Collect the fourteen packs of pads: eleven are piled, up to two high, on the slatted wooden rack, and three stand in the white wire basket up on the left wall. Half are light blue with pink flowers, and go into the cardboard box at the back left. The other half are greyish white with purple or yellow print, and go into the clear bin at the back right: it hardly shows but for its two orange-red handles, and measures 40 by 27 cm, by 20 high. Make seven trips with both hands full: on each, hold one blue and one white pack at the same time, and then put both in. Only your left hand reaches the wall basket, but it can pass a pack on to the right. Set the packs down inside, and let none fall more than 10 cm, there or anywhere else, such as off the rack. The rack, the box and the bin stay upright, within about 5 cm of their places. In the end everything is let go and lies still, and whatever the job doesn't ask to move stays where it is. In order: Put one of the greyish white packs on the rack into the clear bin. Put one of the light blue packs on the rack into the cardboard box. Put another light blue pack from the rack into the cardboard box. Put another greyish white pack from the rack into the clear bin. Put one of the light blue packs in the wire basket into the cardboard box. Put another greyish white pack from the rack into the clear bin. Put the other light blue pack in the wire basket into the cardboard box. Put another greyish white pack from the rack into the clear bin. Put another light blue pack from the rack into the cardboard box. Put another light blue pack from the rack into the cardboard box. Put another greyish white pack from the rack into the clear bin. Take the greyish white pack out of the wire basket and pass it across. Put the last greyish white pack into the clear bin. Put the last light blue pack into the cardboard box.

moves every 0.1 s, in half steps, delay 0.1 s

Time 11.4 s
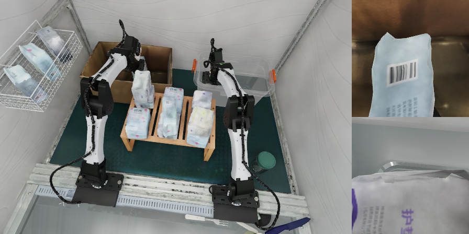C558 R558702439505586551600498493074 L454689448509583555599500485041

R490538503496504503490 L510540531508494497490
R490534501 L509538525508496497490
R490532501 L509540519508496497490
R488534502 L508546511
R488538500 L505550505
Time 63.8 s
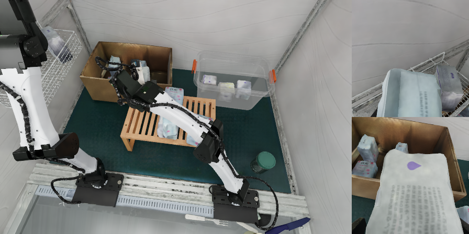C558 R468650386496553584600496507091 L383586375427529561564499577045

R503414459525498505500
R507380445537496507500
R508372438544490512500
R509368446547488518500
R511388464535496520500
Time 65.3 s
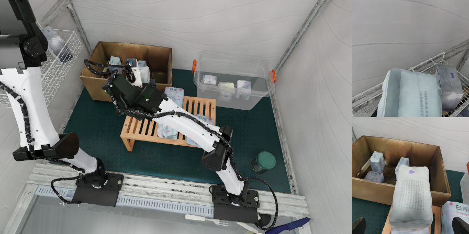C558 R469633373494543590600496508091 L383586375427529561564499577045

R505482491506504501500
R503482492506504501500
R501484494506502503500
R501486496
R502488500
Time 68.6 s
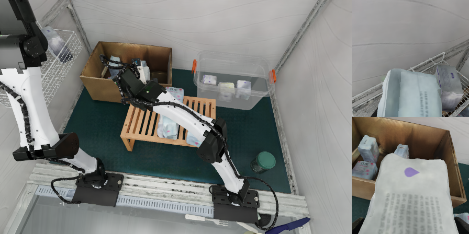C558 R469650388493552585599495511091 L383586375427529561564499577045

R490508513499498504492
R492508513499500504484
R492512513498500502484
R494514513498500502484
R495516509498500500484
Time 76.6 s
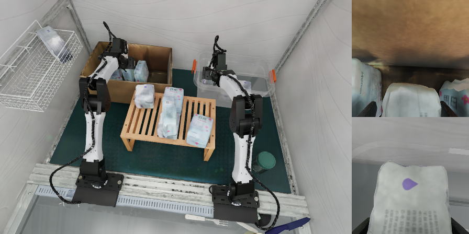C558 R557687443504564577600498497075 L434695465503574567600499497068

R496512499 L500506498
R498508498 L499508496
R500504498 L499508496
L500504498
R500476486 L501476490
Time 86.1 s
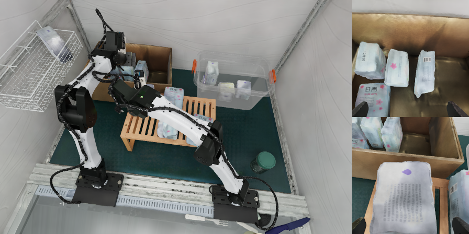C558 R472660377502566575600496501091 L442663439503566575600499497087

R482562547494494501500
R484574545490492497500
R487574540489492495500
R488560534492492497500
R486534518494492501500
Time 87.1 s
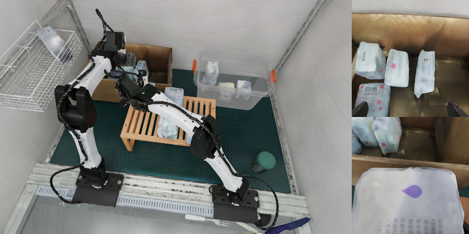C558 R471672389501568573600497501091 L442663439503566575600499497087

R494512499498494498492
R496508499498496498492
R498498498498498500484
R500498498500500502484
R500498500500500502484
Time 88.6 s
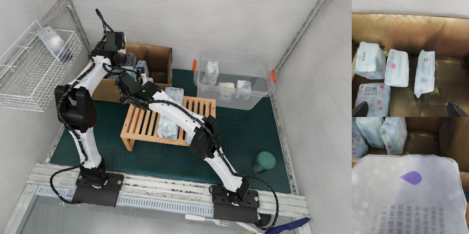C558 R470668390498568573600497506074 L442663439503566575600499497087

R541398547525488509490
R536394544526488511490
R537386552528488516490
R535392554526486515490
R539404553524484513490
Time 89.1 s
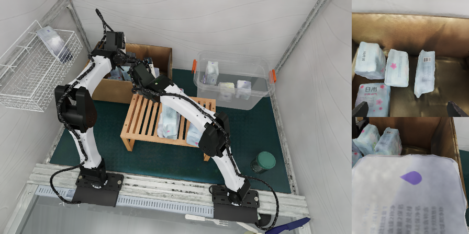C558 R478660398493563577599497511074 L442663439503566575600499497087

R552410556522486511490 L511492478502500500500
R561414550519488510490 L522482457506500499500
R560414544519490510490 L530468439510500499500
R565422534517494508490 L537434432516500498500
R568432525513498504490 L536410435522498497500
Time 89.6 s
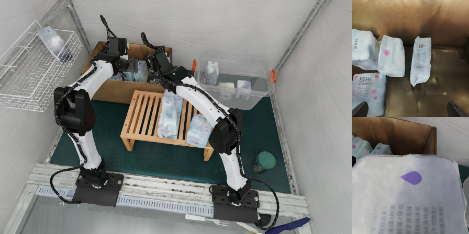C558 R491654408488560579599499516074 L445667432504569572600499495087

R574442522510500503490 L534412435520494497500
R550444513511500505490 L518442453512494498500
R550452510510502503490 L518452453508492499500
R549456508510502503490 L517462445504492501500
R560458508508504501490 L525458428502492502500
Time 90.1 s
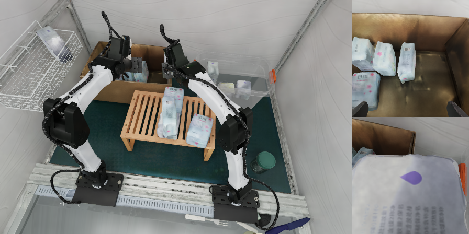C558 R504652413490561578599498514074 L453655422506561579600498494087

R545454508510504503490 L518460439502494502500
R529446506513502504490 L512456440504492501500
R510450497513500504490 L510462436502492502500
R501452494513498504490 L516462425502492502500
R499452494513498504490 L512468440500494502500
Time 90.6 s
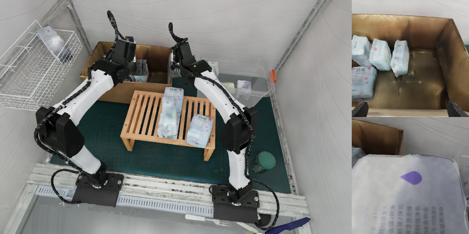C558 R511653415493562578599497511074 L460648411507559580600498493087

R499450494513498504490 L508466438502492502500
R499452496513500506490 L510468436503490504500
R498464500511500505490 L518462425504490503500
R496482503506500503490 L510466440504492501500
R494502503 L502464441506490501500
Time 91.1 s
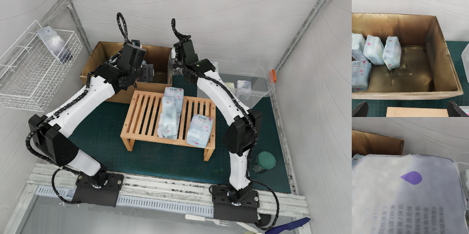C558 R511646414491558581599499512074 L468642399509558581600498491087

R496510503 L504462439506488501500
R496510503 L515458427506488501500
R498510502 L508462442506490501500
R500510502 L503456445508488501500
R500510502 L502454441512486500500
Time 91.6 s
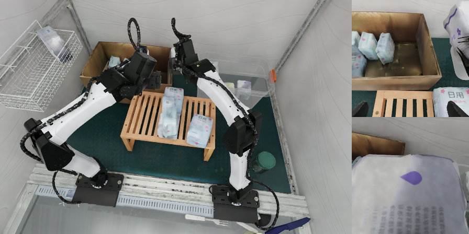C558 R510645414490557582599499512074 L475639388509557582600498491087

R500510502 L513450428514488500500
R500510502 L505456445512488498500
R500510502 L497458448512486498500
R500510502 L501462443514484500500
R500508502 L513462430516486502500
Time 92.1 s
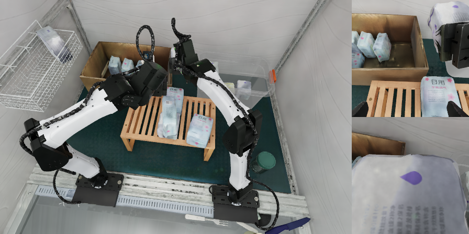C558 R510645414490557582599499512074 L482634376509552585600497491087

R500508502 L503468449514488502500
R500508502 L500478456514484502500
R500508502 L504486453517482506500
R500508502 L520486435519484506500
R500508502 L510488452515486506500
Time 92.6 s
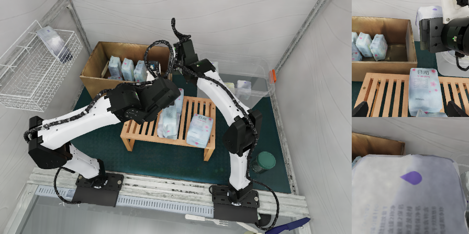C558 R511646414491557582599499512074 L489631363510546588600495491087

R500504502 L498492458519484506500
L495494460521484505500
L502492455523486507500
L504494457521488507500
L493488477519488508500
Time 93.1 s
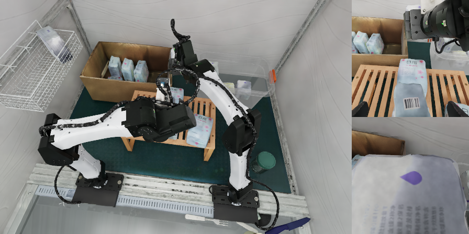C558 R510647414491558581599499512074 L496633352508541591600495493087

L486488484519490508500
L484486486519490508500
L488488485519492510500
L492490487518494512500
L490490489518494512500
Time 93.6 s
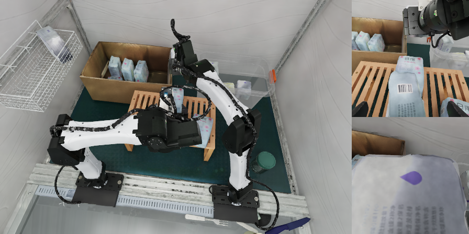C558 R510647414491558581599499512074 L498635348506536593600494496087

L489486489518496512500
L490484489518496512500
L491484491518498512500
L489482495516498512500
L488480500514498512500
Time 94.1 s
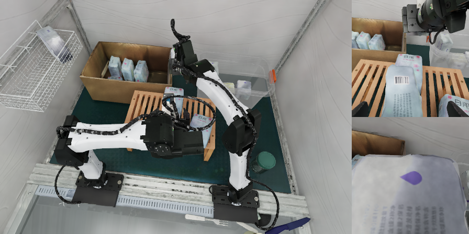C558 R510647414491558581599499512074 L499637345505533594600494497087

L486482502514498512500
L488482502514498512500
L488480502514498514500
L488482502514498514500
L490484501512500513500
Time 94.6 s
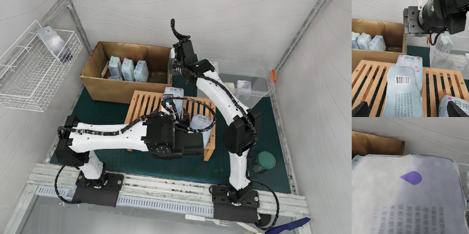C558 R510647414491558581599499512074 L499636345504531595600494498087

L490488501508500511500
L492492501505500507500
L494496501
hold
hold
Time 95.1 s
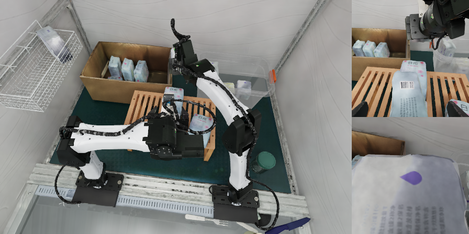C558 R510646414491558581599499512074 L498634345502527596600500498087

hold
hold
L503512504488502500500
L503524508476502499500
L502540512460502499500
L500552514447502499500
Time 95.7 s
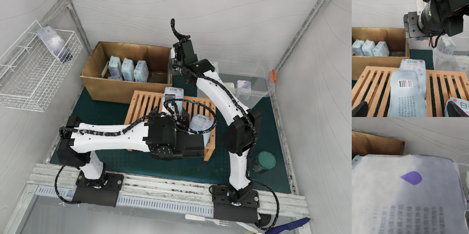C558 R510646414491558581599499512074 L498635345502530595600501497087

L498556516439502498500
L502556512435504495500
L505552505439506494500
L508550501443506494500
L511542494453506494500
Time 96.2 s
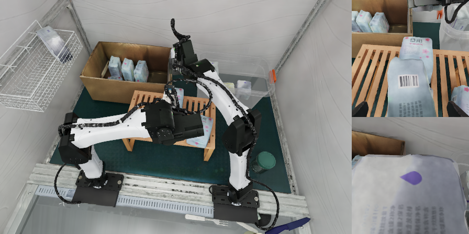C558 R510646414491558581599499512074 L497644350499557582600503499087

L511534492459506495500
L513528492471506496500
L511524492479506497500
L509518493486504498492
L507516495488504498492
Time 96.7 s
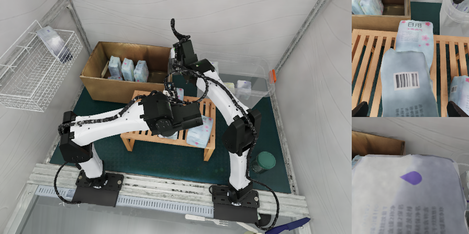C558 R510646414491558581599499512074 L497647349501569572600501497085

L508514497490502497484
L506512497490502497484
L506510497492502499484
L506508499494500499484
L506504499498500498484
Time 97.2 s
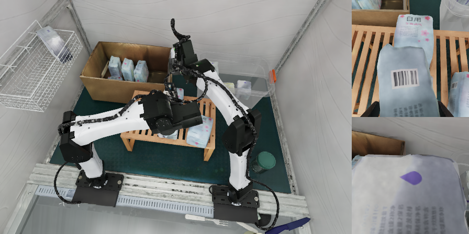C558 R510646414491558581599499512074 L497649349502572569600501496058

L504502501500500498484
L504498501500500498484
L504498501500500498484
L504498499500500498484
L504498499500500498492
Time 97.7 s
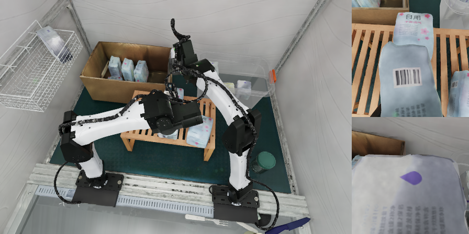C558 R510646414491558581599499512074 L497649349502573568600501496046

L504498499500500498492
L502472502508500497492
L500444502514500498490
L490428530526502499490
L473422558536502501490
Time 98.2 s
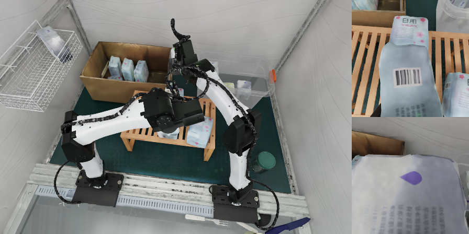C558 R510646414491558581599499512074 L500646349505572569600498496046

L471446552533502506490
L473456538527500503490
L478464517520500501490
L483474508514498502490
L481478507512498502490
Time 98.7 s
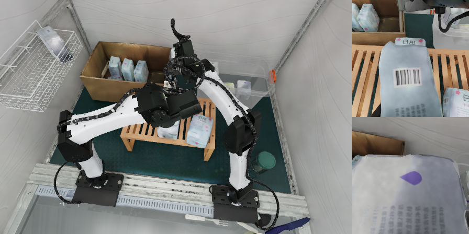C558 R510646414491558581599499512074 L499640355506565576600499493046

L481478507512498502490
L482480504510498501490
L486484504508498501490
L494492503
hold
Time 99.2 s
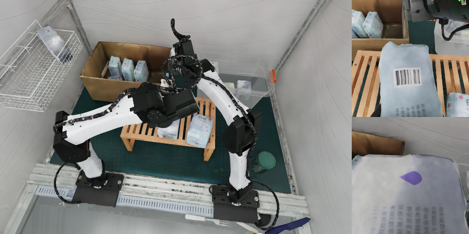C558 R510646414491558581599499512074 L496637356505561579600499494046

L502504500
L502506500
L502506500
L502506500
L502506498
L502506498
L502506500
L502504500
L502504500
L502504500
R533504508498504498490 L493500539498502500490
R567508517496506499490 L484498579496506499490
R602514525492510499490 L476496620494508499490
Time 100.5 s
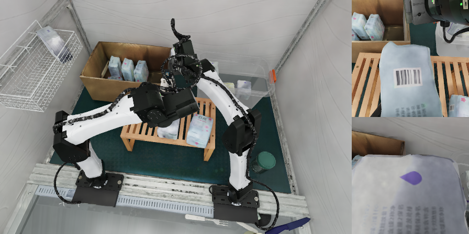C558 R512646415492558581599499511074 L495638359503560580600502495046

R629520529490512497490 L476486636493514495490
R634526522488512498490 L486478639497520490490
R627530513486508500490 L496480640501524490490
R620530508486508500490 L505486643503526490490
R618530506486508502490 L514490649503526490490
